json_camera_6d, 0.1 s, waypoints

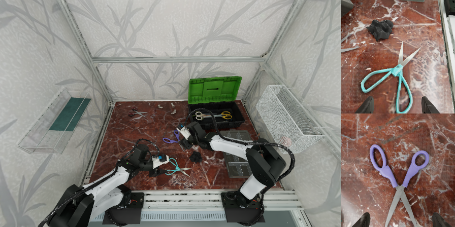R 82 163 883, -43 14 89, 69 -58 43, 66. L -28 297 784, 83 25 50, 16 75 -64, 51. Camera 879, -1 -63 -77
{"right": {"position": [0.082, 0.163, 0.883], "rotation": [-0.578, -0.801, -0.157, 0.691, -0.582, 0.428], "gripper": 0.066}, "left": {"position": [-0.028, 0.297, 0.784], "rotation": [0.536, -0.610, -0.584, 0.159, 0.752, -0.639], "gripper": 0.051}}

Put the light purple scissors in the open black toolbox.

{"right": {"position": [0.080, 0.160, 0.878], "rotation": [-0.570, -0.801, -0.180, 0.683, -0.584, 0.439], "gripper": 0.066}, "left": {"position": [-0.026, 0.297, 0.777], "rotation": [0.507, -0.512, -0.693, 0.097, 0.833, -0.545], "gripper": 0.052}}
